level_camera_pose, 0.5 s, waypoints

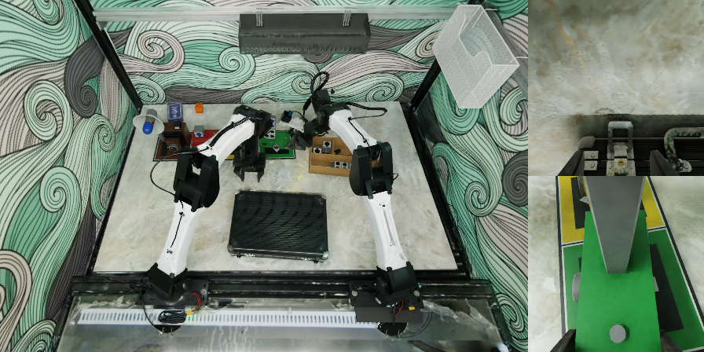R 79 841 666, -70 70 9, 16 3 99, 53. L -58 829 495, -3 97 -24, 100 0 -10, 46. Camera 888, -1 85 52, 100 2 0
R520710417430570509516503599053 L485707374497597476600500490046

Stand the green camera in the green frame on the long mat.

R521709418429570512518502598036 L486707373497597475600501492046
